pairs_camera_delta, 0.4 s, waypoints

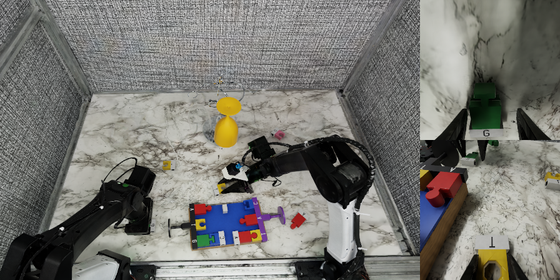R 47 163 889, -87 44 21, -27 -80 54, 30. L -206 264 817, 2 55 84, -2 -84 55, 53. Camera 844, 0 -57 -82

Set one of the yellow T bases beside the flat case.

R: position x=+1 y=+1 z=+2 rotation rx=-0.4 ry=+0.7 rz=-0.4 grip=-30 | L: position x=-3 y=+8 z=+1 rotation rx=-0.9 ry=-0.3 rz=+0.1 grip=+1
